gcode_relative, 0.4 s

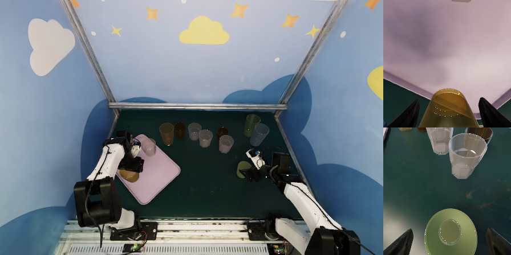R 272 -233 105, 59 48 -65, 63 -78 -1, 92. L 258 344 92, 6 -2 -100, -18 -98 1, 76. Camera -115 65 879, 64 -1 -77, 0 -100 2

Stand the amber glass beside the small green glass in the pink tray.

T1 G91 G1 X0.4 Y0.4 Z-18.0 A0.0 B-0.1 C0.5 S91.0
T2 G91 G1 X-0.2 Y0.5 Z-19.4 A0.0 B0.3 C0.0 S69.9
